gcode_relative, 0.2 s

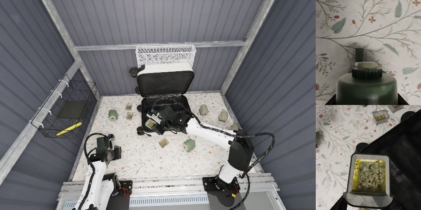R 296 63 181, 38 57 -73, 83 -56 0, 53. L 191 324 51, 46 1 -89, 6 -100 2, 63. Camera -124 49 873, 65 -1 -76, -4 -100 -2

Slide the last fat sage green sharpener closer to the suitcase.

T1 G91 G1 X-15.9 Y2.8 Z-2.3 A0.0 B-0.2 C2.0 S42.5
T2 G91 G1 X-0.9 Y-1.6 Z-5.4 A-0.3 B0.4 C0.6 S52.1
